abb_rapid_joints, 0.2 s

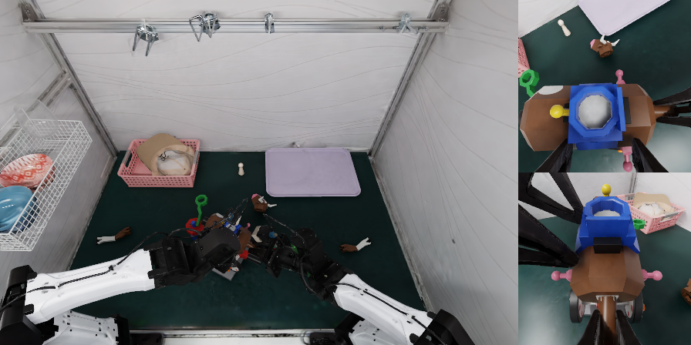R joints 43 59 23 13 -21 -12, 218 -52 167, 44 82 -37, 89 -46 3, 16. L joints -65 78 66 -41 -32 -20, 218 28 210, 68 -23 -70, -48 -86 -17, 53. Camera -125 -61 900, 65 -1 -76, -1 -100 0
T_ROB_R: MoveAbsJ [42.5,58.7,22.9,12.9,-20.6,-12.3], vmax, fine, tool0;
T_ROB_R: g_MoveTo 15.7;
T_ROB_L: MoveAbsJ [-65.3,78.4,65.5,-40.9,-32.1,-20.5], vmax, fine, tool0;
T_ROB_L: g_MoveTo 53.2;

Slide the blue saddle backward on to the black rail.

T_ROB_R: g_MoveTo 0.0;
T_ROB_L: MoveAbsJ [-69.6,74.8,71.7,-54.0,-35.9,-22.1], vmax, fine, tool0;
T_ROB_L: g_MoveTo 53.0;
